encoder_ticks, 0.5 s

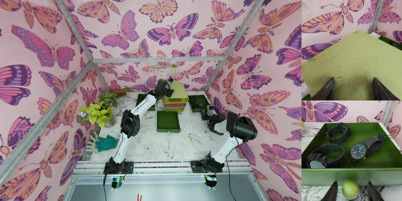R joints -28 117 37 57 -29 -11, 431 -440 32, 93 5 -35, 5 -100 -1, 46. L joints -35 133 126 -18 9 5, 536 -100 238, 65 -64 -42, -71 -71 -1, 61. Camera -47 69 797, 64 0 -77, -1 -100 -2
1728,3381,2471,2692,1720,1923,46,1652,3560,3483,1846,2151,2103,61

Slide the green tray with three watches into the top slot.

1728,3382,2471,2700,1722,1925,46,1654,3563,3482,1806,2151,2103,60
